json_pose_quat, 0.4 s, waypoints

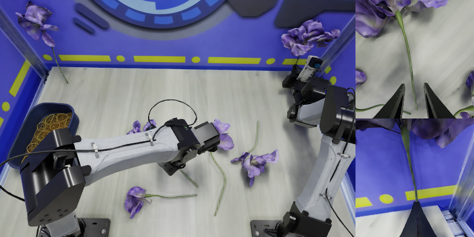R 589 -462 76, 99 -10 -2, -11 -99 -9, 2. L 208 29 57, 22 16 -96, 71 -70 5, 38. Camera -11 5 702, 50 1 -87, 1 -100 0
{"right": {"position": [0.589, -0.462, 0.076], "rotation": [0.004, 0.711, -0.070, 0.699], "gripper": 0.002}, "left": {"position": [0.208, 0.029, 0.057], "rotation": [0.029, -0.913, -0.384, -0.135], "gripper": 0.038}}

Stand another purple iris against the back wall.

{"right": {"position": [0.595, -0.461, 0.069], "rotation": [0.000, 0.708, -0.073, 0.702], "gripper": 0.000}, "left": {"position": [0.207, 0.032, 0.036], "rotation": [0.058, -0.914, -0.380, -0.132]}}
